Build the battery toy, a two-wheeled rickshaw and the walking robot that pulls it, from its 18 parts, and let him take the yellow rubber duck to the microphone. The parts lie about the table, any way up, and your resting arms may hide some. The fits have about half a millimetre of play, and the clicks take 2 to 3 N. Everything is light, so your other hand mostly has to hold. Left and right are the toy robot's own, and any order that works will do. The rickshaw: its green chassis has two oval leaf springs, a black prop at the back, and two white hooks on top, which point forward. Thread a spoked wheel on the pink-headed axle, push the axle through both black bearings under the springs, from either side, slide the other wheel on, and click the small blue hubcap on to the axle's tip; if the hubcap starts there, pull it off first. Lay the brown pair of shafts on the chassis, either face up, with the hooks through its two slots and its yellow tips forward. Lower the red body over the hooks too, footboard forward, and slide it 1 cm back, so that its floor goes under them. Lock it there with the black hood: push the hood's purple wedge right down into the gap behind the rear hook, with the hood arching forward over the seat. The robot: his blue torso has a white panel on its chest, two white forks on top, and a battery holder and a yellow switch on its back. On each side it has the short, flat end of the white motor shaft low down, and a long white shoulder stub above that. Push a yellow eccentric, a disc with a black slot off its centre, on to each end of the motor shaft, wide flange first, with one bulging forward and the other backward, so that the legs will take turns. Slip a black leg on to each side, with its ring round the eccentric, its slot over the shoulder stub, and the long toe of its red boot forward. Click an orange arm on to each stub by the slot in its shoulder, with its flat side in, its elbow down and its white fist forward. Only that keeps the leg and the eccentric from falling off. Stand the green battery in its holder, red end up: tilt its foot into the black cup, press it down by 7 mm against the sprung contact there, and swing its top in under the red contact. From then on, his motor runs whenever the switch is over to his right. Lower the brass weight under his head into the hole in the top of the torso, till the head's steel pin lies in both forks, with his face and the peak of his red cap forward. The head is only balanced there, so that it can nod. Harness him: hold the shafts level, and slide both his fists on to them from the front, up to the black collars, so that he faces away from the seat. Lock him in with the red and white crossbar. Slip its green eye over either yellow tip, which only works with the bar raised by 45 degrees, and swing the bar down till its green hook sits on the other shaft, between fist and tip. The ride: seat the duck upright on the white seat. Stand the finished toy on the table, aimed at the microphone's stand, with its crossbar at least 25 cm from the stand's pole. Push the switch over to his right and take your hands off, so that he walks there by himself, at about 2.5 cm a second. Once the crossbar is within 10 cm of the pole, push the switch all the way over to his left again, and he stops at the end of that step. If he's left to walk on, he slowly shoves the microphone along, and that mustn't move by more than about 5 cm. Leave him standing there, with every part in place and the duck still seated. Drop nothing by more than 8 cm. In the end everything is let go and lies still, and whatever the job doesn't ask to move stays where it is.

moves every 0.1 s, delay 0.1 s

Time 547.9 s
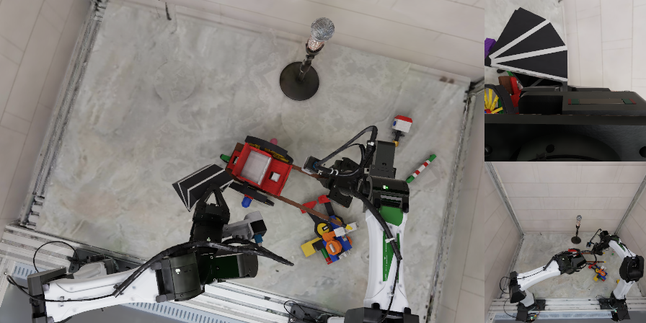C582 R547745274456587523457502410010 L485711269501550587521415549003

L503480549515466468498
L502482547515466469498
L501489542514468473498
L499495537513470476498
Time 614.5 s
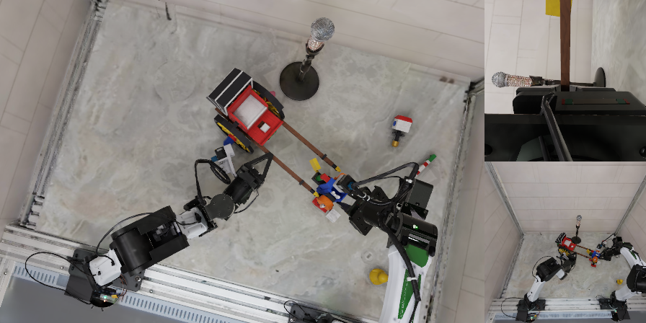C582 R561745261457583536433497426031 L518756290571498571503600500010

R507493508504500495490
R507493508504500495490
R507493508504500495490
R507493508504500494490
R506493507504500495490
R505495505503500496490
R503496504502500497490
R503496503502500497490
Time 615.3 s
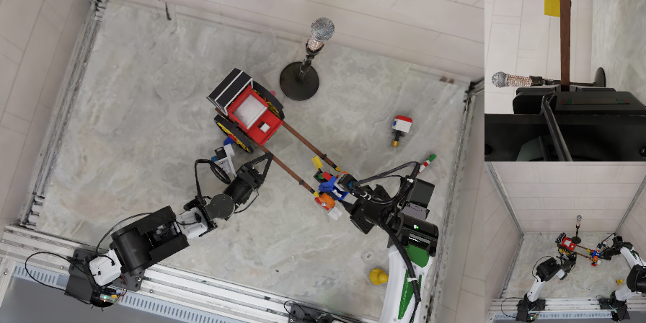C582 R562744262459583537433500426031 L518756290571498571503600500010

R503496503502500497490
R502496503502500497490
R502496503502500497490
R502496503502500497490
R502496502
R502496502
R502496502
R502496502
R502496502
R501496503
R501496503501499498490
R500496503
R500496503
R500498501
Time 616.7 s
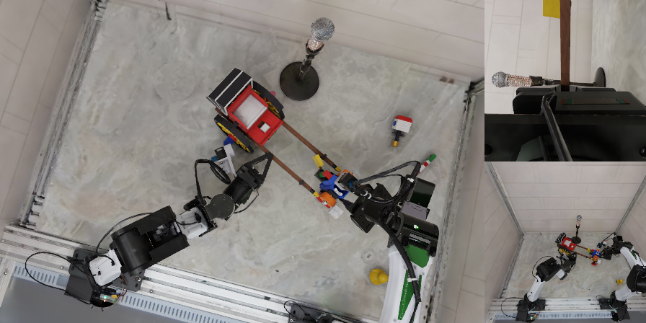C582 R562744263460583538433501426031 L518756290571498571503600500010

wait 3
R499499502
R497500503
R494501505
R492502507
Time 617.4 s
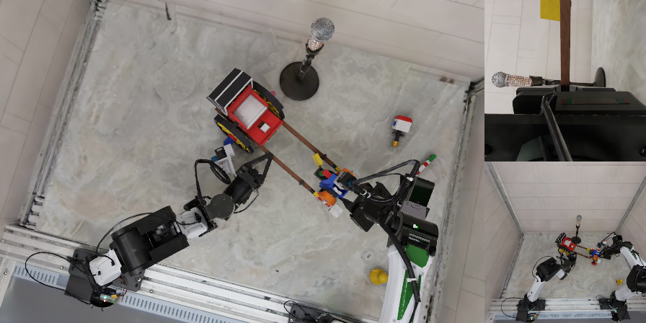C582 R562743264460583538434502425031 L518756290571498571503600500010

R491502510
R490501511
R493501508
R494501508
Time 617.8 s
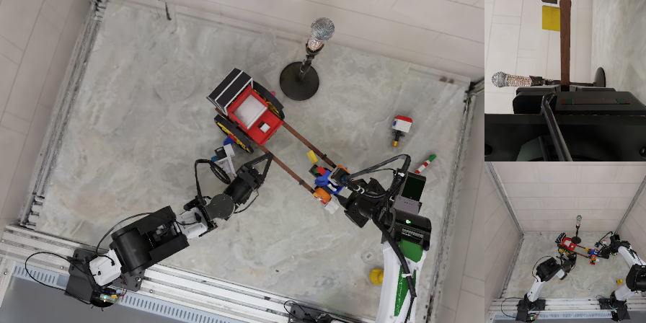C582 R559743266460584537434503425031 L518756290571498571503600500010

R494501508
R493501509
R493501509
R493501508
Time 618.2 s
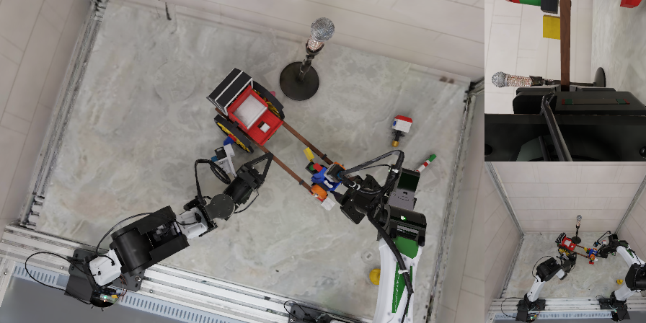C582 R557744268460584537434502425031 L518756290571498571503600500010

R493501508
R495501507
R497500505
R499500504
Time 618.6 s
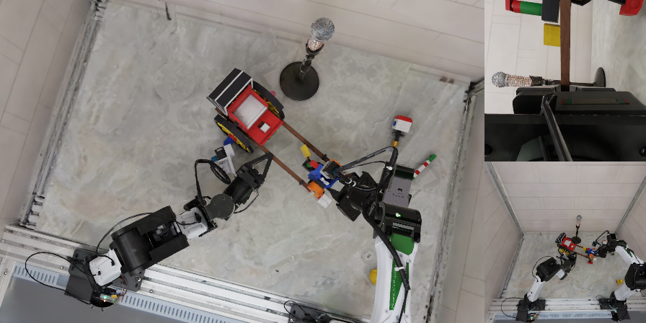C582 R555744270461584537434502425031 L518756290571498571503600500010

R499500503
R499500503
R500500503
R500500502
R500500502
R500500502
R500500502
R500500502
R500500502
R500500502
R500500502
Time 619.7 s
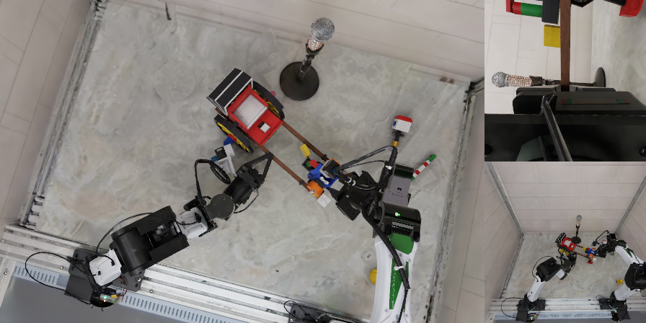C582 R555744270461584537433502426031 L518756290571498571503600500010

R500500502
hold
hold
hold
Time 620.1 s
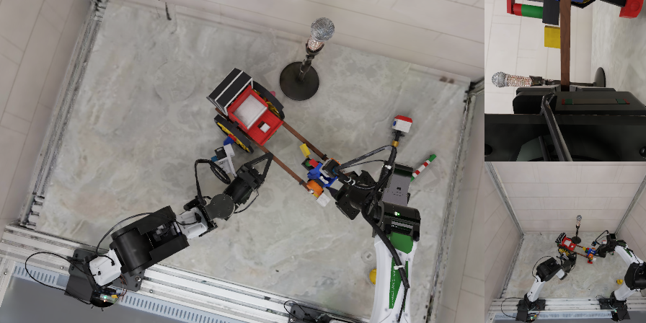C582 R554744270461584537433502426031 L518756290571498571503600500010

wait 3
R499500501
R497500502
R494501505
R493501506
R493501508
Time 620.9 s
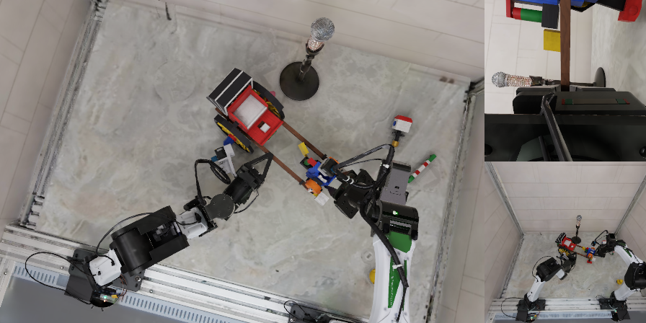C582 R553744271460584538434502425031 L518756290571498571503600500010

R494501507
R494501506
R494501506
R494501506
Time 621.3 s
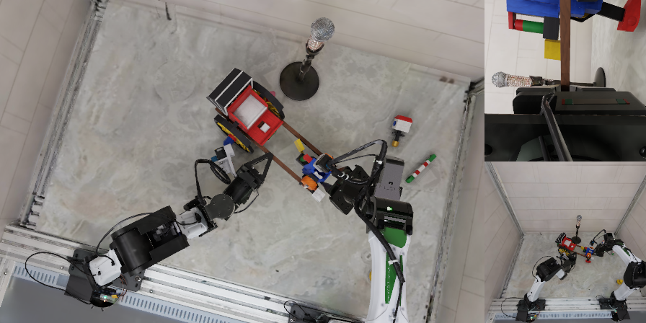C582 R551744274460584538434502425031 L518756290571498571503600500010

R494501506
R497500504
R499500502
hold
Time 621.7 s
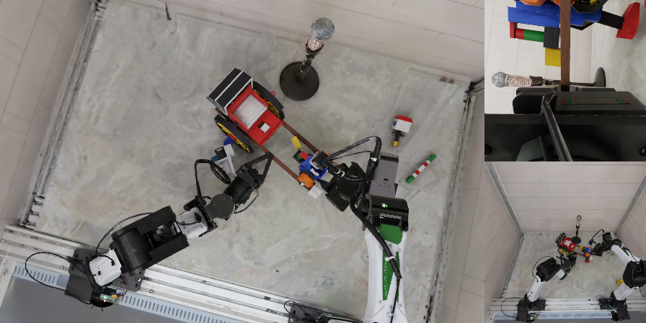C582 R549744275460584538434502425031 L518756290571498571503600500010

hold
hold
R500501500500500500514
hold
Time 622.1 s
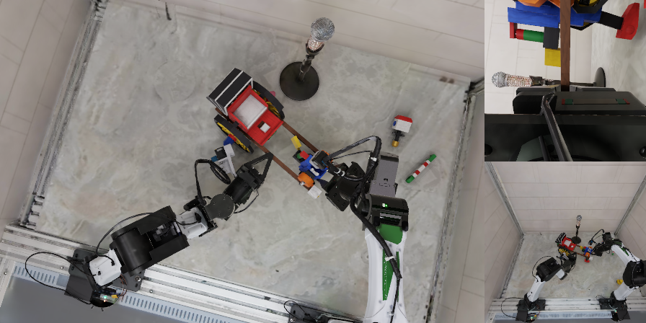C582 R549744275460584538433502425032 L518756290571498571503600500010

hold
R500503497498500500490 L499498500
R500503496498500500490 L499498500
R500504496498500500494 L500498500
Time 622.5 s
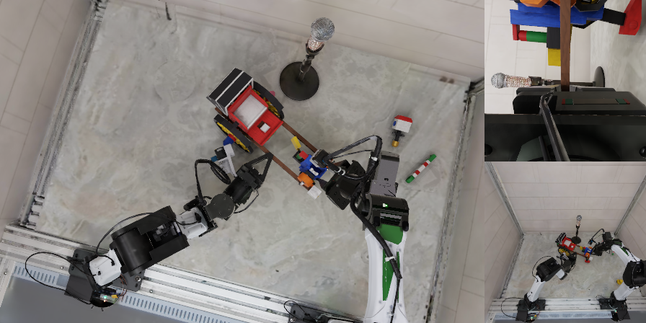C582 R549744276461583539433504425038 L518756290571499571501600501009

R501504496 L500498499
R501503496 L500498499
R501504496 L500498499
R503503494498500500507 L500498500
R506503492498500500507 L499498500
R509507488 L500498500
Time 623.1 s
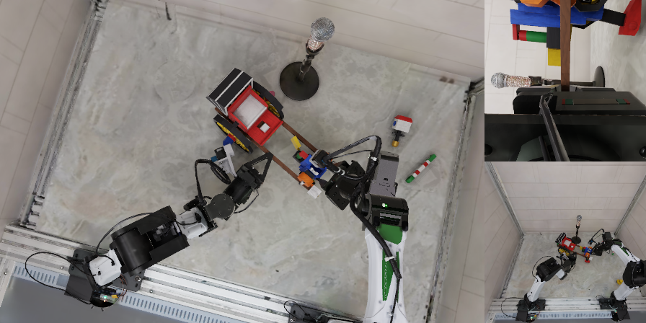C582 R549744276460583539434503425039 L518756290570499571501600501009

R511510485 L500498499
R509518485498501501479 L500498499
R505522486498501502479 L500498500
R501517490499500502488 L500498500
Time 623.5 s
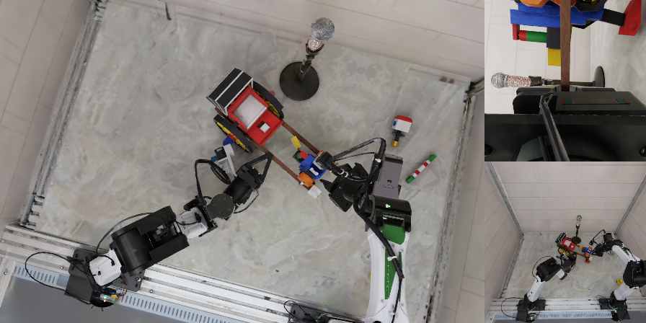C582 R551747275461584538433502426027 L518756290570499571501600501009

R501513494501500501489 L500498500
R501512496501501501489 L500498499
R501514494500501501494 L500498499
R500513493 L500498500
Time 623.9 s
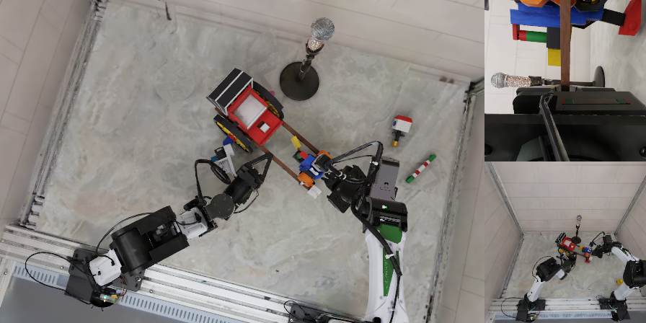C582 R551751275460583539433503426010 L518756290570499571501600501009

R498509495 L499498500
R496508497 L499498500
R495507498 L500498500
R495507496497501502500 L500498499
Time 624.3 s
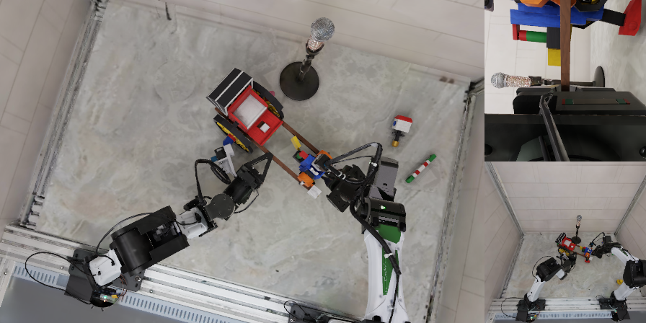C582 R551752276461582541432504427009 L518756290570499571501600501009

R496508495497500501500 L500498499
R498508494496500501500 L500498500
R498509493496500501500 L499498500
R498509493496500501500 L499498500
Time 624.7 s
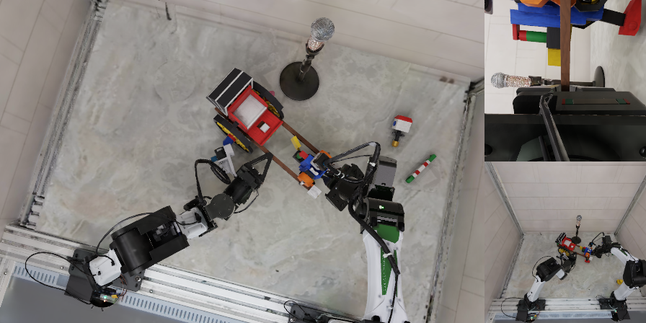C582 R550752276460582542432504427009 L518756290570499571501600501009

R498509493496500501500 L500498499
R498509493496500501500 L500498499
R499509493496500501500 L500498499
R499508493496500501500 L499498500
R499508493496500501500 L499498500
R499507493497500501500 L499498500
R499507493497500501500 L500498499
R499507493497500501500 L500498500
R499507493497500501500 L500498500
R499507493497500501500 L500498500
R499505495 L500498499
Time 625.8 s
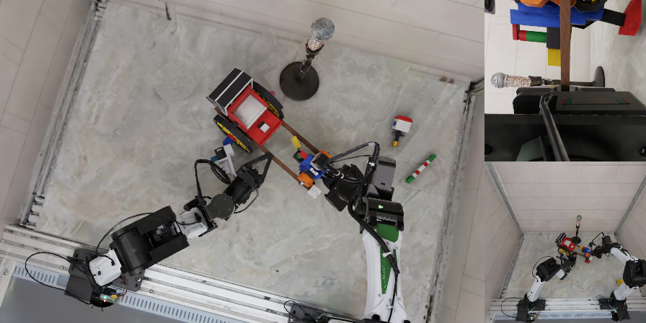C582 R550753276460582541432503427009 L518756290570499571501600501009

R500503497 L500498499
R500502498 L500498500
R500502498 L499498500
R500502498 L500498500
R500502498 L500498500
R500502498 L500498500
R500501498 L500498500
L500498499
L500498499
hold
R498501501 L501498499499501498492
R497502502500500501500 L501498498
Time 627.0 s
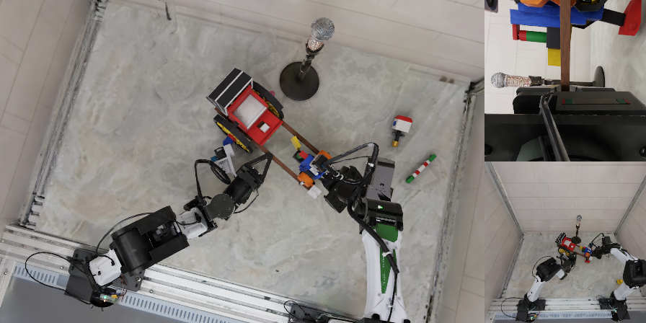C582 R550754275460582540432502427009 L518756290570499571501600501009

R495502504 L502498497
R494502505502499501500 L503498496499502498492
R492501508503499501500 L504498495500503498492
R491499510503499501500 L505498494500503498492
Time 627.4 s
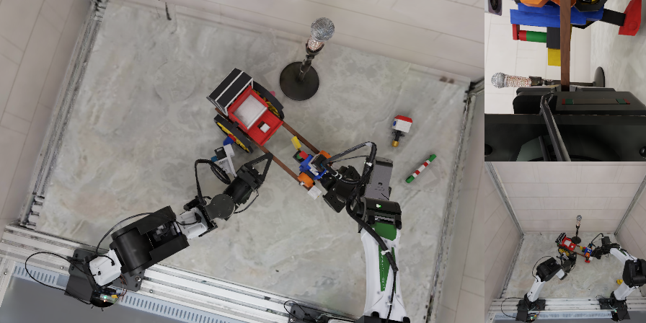C582 R549755275459583539432500427009 L518756290571498571502600500009

R489497513503498501500 L506497493500503498492
R487496515504498501500 L507497492500504498492
R485493518505498500500 L508497491500505498492
R485489521507498500500 L509497489500506498492
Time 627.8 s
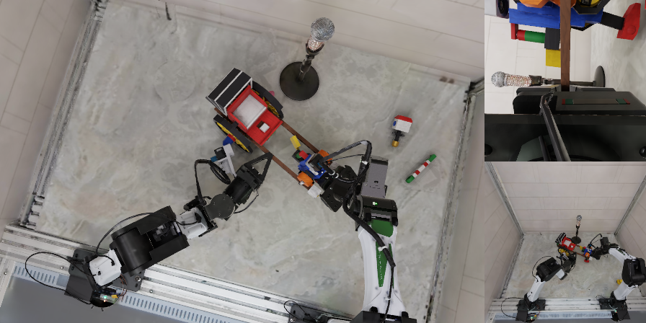C582 R547757275458583536431497427009 L518756290570498571502600501009

R484486523508497501500 L511497487500507498492
R483485524509497501500 L513497485500508498492
R485486522509497501500 L513497485500508498492
R488486520509497501500 L513497486500508499492
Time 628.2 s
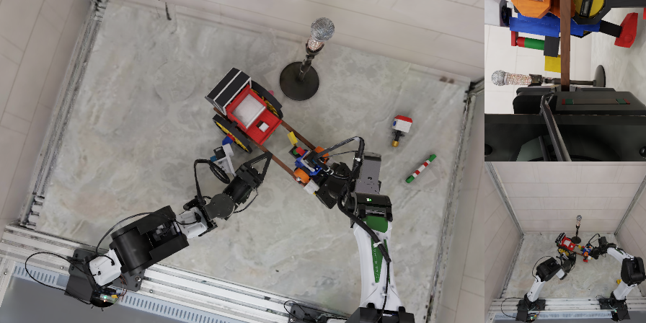C582 R544757277458583536432497427009 L518756290570498571502600500009

R492486518508498501500 L512497486500507499492
R493486518508498501500 L512497487500507499492
R495487516507499500500 L510498489500506499492
R497488514507499500500 L508498491500505499492
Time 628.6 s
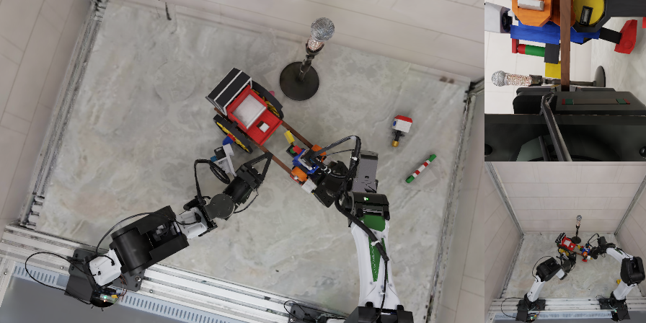C582 R543757278458583536432498427009 L518756290570498571503600500009

R499489512506499500500 L506498493500504499492
R501490511506499499500 L504499495500503499492
R502490510505500499500 L502499498500502500492
R504491508504500499500 L500499500500501500492
R504491508505500499500
R503491508505500499500
R502491508504499499500 L502499498
R502491508504499499500 L502499498
R502491508505499499500 L502500498
R502491508504500499500 L501499498
R502491508504500499500 L501499498
R502491508504500499500 L501500498
R502491508505499499500
R502491508505499499500
R502491508504499499500
R502491508504500499500
R502491508504500499500
R502492508504500499500
R502492508505499499500
R502492508505499499500
R502491508505499499500
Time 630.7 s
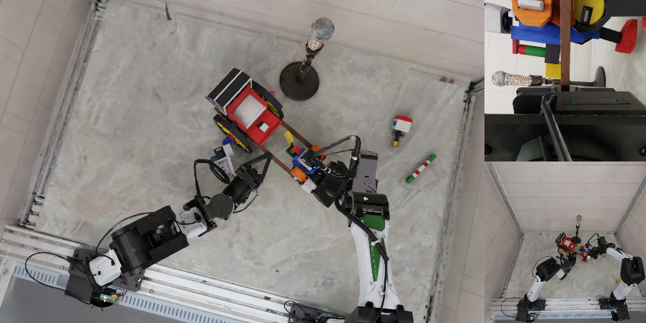C582 R543757278458583536432497427009 L518756290570498571503600500009

R502491508505500499500
R502492508505500499500
R502492508505500499500
R502491508505499499500
R502492508505499499500
R502492508505499499500
R502492508505500499500
R502491508505500499500
R502490508505499499500 L502499498
R502489508505499499500 L503499497500501500492
R502488508506499499500 L504499496500502500492
R502487508506499498500 L506499495
R501485509507499499500 L507498493500503499492
R500484510507499499500 L508498492500504499492
R499482510507499499500 L509498491500504499492
R498481511508498499500 L510497490500505499492
R499483512508499499500 L510498490500505499492
R499485513508499499500 L509498490500505499492
R499487513508499499500 L509497490500504499492
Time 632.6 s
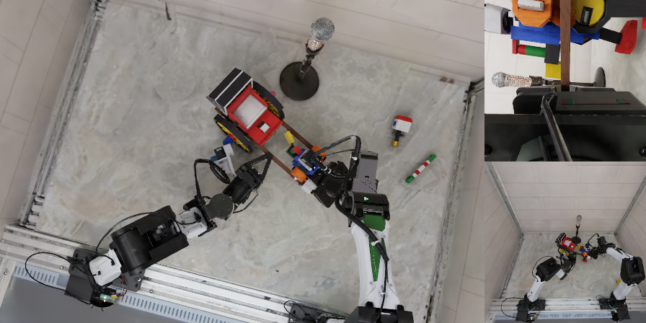C582 R543757277458583536432497427009 L518756290571498570503600500009

R499488513508499499500 L509498490500504499492
R499486514508499499500 L509498490500504499492
R498484514508499499500 L509498490500504499492
R498483514508499499500 L509498490500504499492
R497481515508499499500 L509498491500504499492
R497483515508499499500 L508498492500504499492
R497485516508499499500 L506498495500503499492
R496488516509498499500 L506498495500503500492
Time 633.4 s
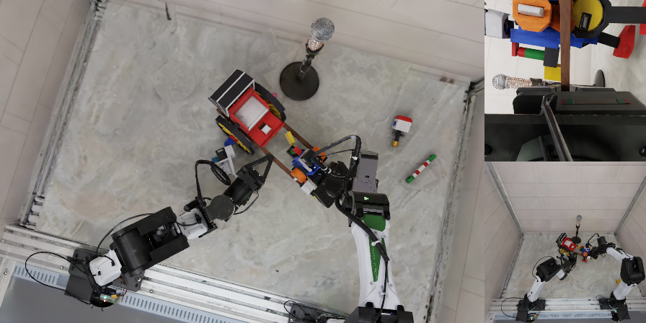C582 R543757277458584535431496427009 L519756289572498570503600500009

R496490517509498499500 L506498495500503500492
R495488517509498499500 L508498493500504499492
R494486518510498500500 L509497491500505499492
R493484519510498500500 L511497490500506499492
R492482519511497500500 L512497488500507499492
R492483520511497500500 L512497488500507499492
R492483520511497500500 L512497488500506499492
R491483521511497500500 L512497488500506499492
R490483521511497500500 L512497488501506499492
R493484519510498500500 L510497491500505499492
R495485517509498499500 L507498494500504500492
R497486516509498499500 L505498497500502500492
R499487515508499499500 L503499499
R499487514508499499500 L502499500500501500492
R501488512507499498500 L500499502500500500492
R502489511506500498500 L498500504500499500492
R503490510506500498500 L497500506500498500492
R503490510506500498500 L497500506
R503490510506500498500 L497500505
R503490510506500498500 L497500505
R503490510506500498500 L497500505
R503490510506500498500 L497500505
R503490510506500498500 L497500505
R503490510506500498500 L497500505
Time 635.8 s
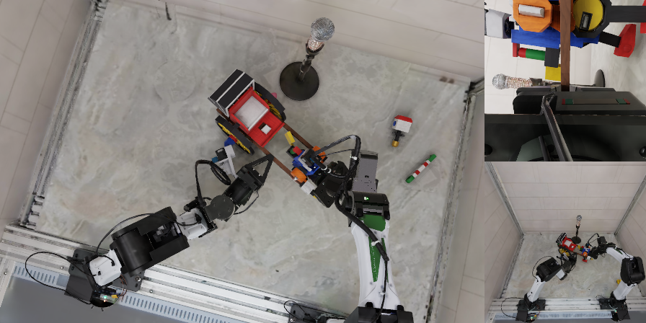C582 R544757277459584536431497428009 L518756289572498570503600500009

R502490509505500499500 L497500505
R501492506504500499500 L498500504
R500493504503499500500 L498500503
R500494503 L499500502
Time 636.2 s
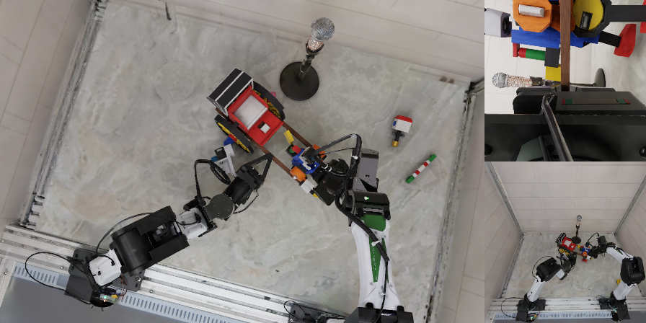C582 R544756279460583538431500428009 L518756289571498570503600500009

R500494503 L499500502
R499494502 L499500502
R499495502 L499500502
R499495502 L499500502
R499495502 L499500502
R499495502 L499500502
R499495502 L499500502
R499496502
R499496501
R499497500
R499498500
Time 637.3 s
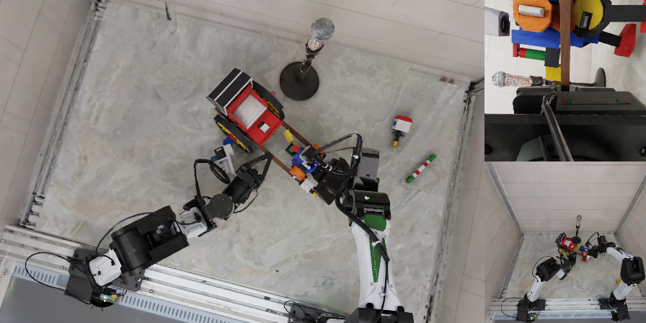C582 R544755280460583539431501427009 L518756290571498571503600500009

R499497500
R499497500
R499498500
R498498499
R498498499
R499501499501500501500 L501502500501500502492
R500504499502500502500 L501503499502500503492
R500506498502500503500 L501504499502500503492
R499510497502500504500 L501503498502501503492
R499511495501499505500 L502504498503501503492
R498512494501499505500 L503505497504501504492
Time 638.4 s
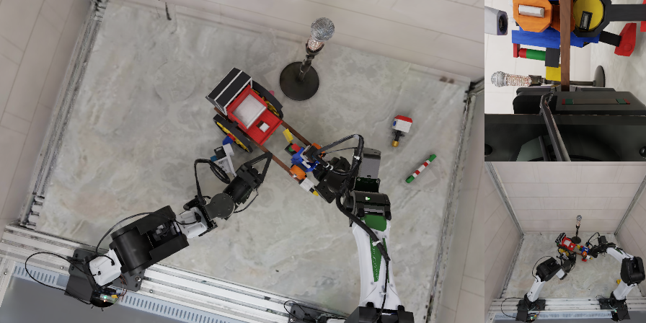C582 R545756281460581542431503428009 L518756290570499571501600501009

R498510493500499505500 L503504497503501503492
R497509492499499504500 L503504497503501503492
R497507492498499503500 L503503497503501502492
R496507492497499502500 L503503497503501502492
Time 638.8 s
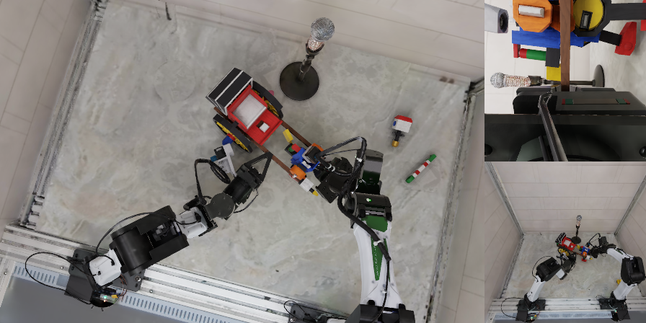C582 R545757282458579544431503428009 L518756290570499571500600501009

R496507491497499502500 L503503497503501502492
R496507491497499502500 L503503497503501501491
R497507491497499502500 L503503497503501501491
R497507491497499502500 L503503497503501501491
R496507491497499502500 L503503497503501502491
R496507491497499502500 L503503497503501501492
R496507491497499502500 L503503497
R497507491497499502500 L503502497
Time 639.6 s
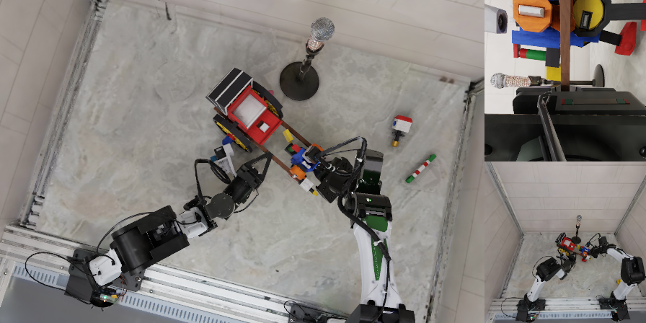C582 R545757282458579544431503428009 L518757290570499571499600502010

R497507491497499502500 L502502497
R496506492497499502500 L502502497
R496506492497499502500 L502501498
R496506492497499502500 L502501498
R497506492497500502500 L502501498
R497506492497500502500 L502501498
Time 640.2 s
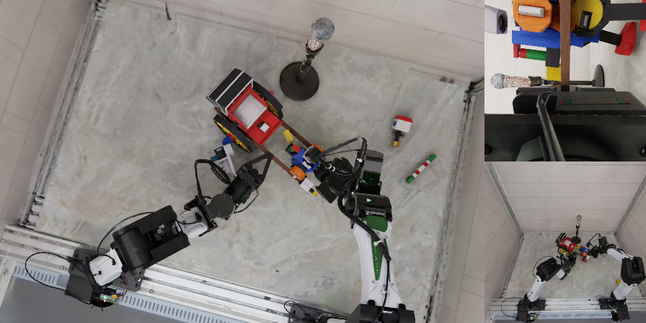C582 R546757281458579544431503428009 L518757290570499571499600502010

R497505493497500502500 L502501498
R498504494 L502501498
R498504494 L502501498
R498504494 L501501498
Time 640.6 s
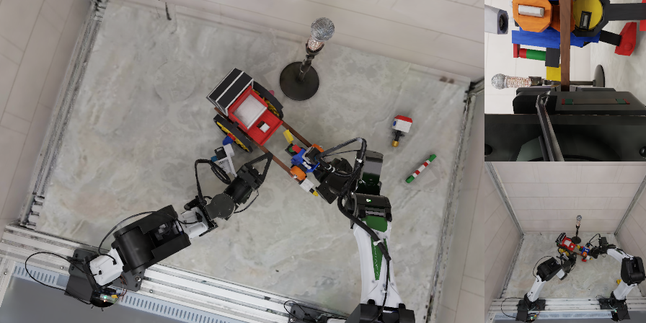C582 R545758281457579544431503428009 L518757290570498571499600503010

R498504494 L501501498
R498504494 L501501498
R498504494 L501501498
R498503495
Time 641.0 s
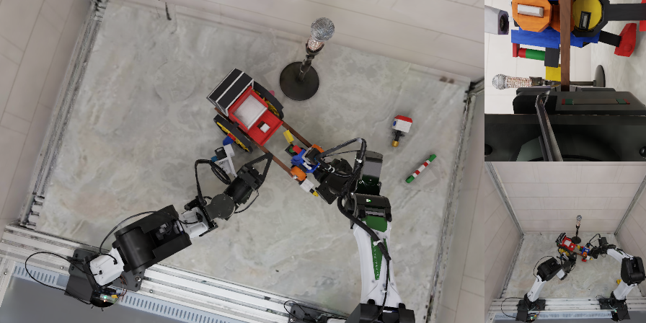C582 R545758281457579543431502427009 L518757290570498571499600504009

R499501496
R500500497
R500500498
R500499500500500500500
R501498502501500499500
R503498500501500499514
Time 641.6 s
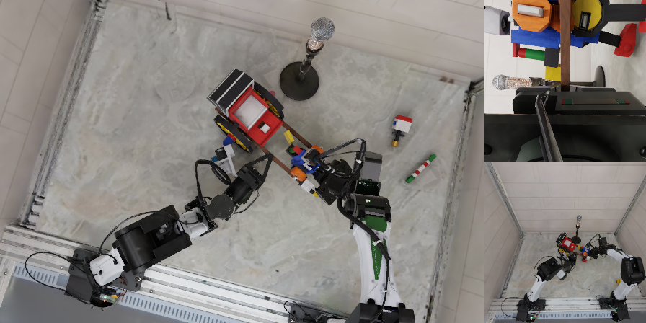C582 R545759280456579543431501427009 L518757290570498571499600504010

R505498498501500499514
R512498492501500499509
R518498486
R528486479500502499500
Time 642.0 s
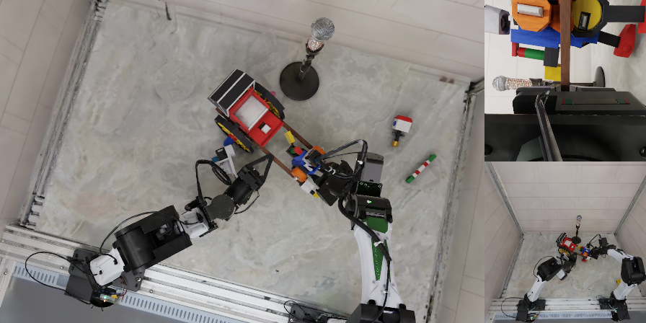C582 R546758279456579543431501427023 L519757289571498570499600504010

R534474475498503498500 L498500502
R544466482493515497500 L498500503
R550463491489525497500 L498500503
R554463498486534497500 L498500503
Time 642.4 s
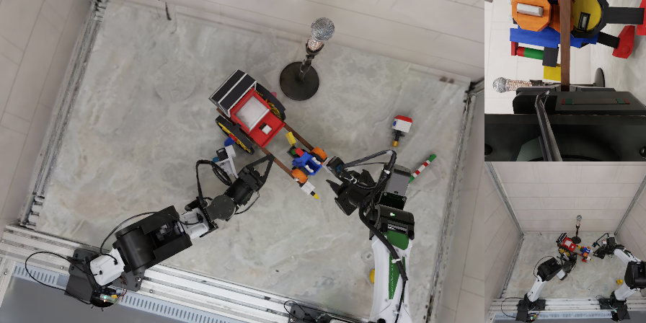C582 R558750275460579547425501434023 L519757289571498570499600504010

R558467498484540497500 L498500503
R561472496483543497505 L498500503
R562477495483545498505 L498500502
R563495495484547499500 L499500502
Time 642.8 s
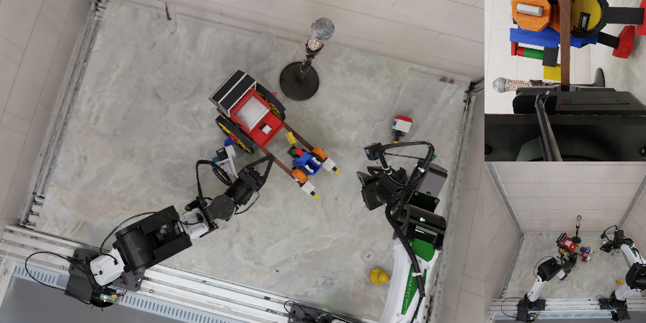C582 R574736278479583552407500463026 L519757289572498570499600504010

R564513496484548500500
R565538496485549500500
R567550499489549499500
R568557503493549496500
